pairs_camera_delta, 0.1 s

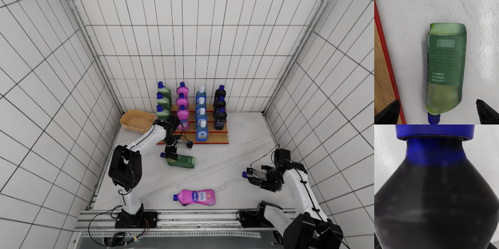R 396 296 793, -6 51 86, 28 -82 51, 69. L -62 157 874, 25 58 77, -10 81 -58, 91. Camera 889, -1 -64 -76

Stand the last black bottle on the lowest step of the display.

R: position x=-23 y=-52 z=+3 rotation rx=+13.1 ry=+0.6 rz=+10.5 grip=-14 | L: position x=-12 y=+11 z=-4 rotation rx=-6.0 ry=-9.7 rz=-9.9 grip=+1
